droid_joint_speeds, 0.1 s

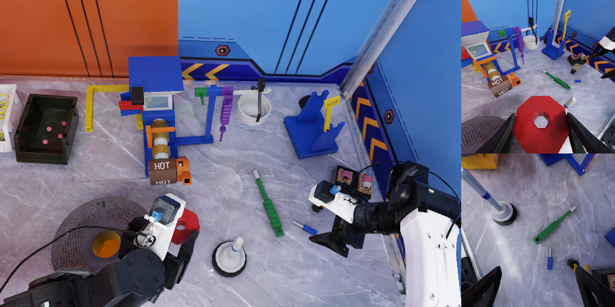R joints -26 75 65 -77 -36 -88, 233 -309 173, 29 50 -81, 89 -46 4, 93. L joints -71 67 60 -24 -30 -21, 197 -4 265, 71 -53 -46, -56 -82 7, 64. Camera 6 2 847, 50 -16 -85, -9 -99 14

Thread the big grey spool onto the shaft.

[0.60, -0.10, 0.48, -0.33, 0.31, 0.67, 0.00, 0.18, -0.25, 0.14, -0.58, 0.01, -0.21, 0.46]
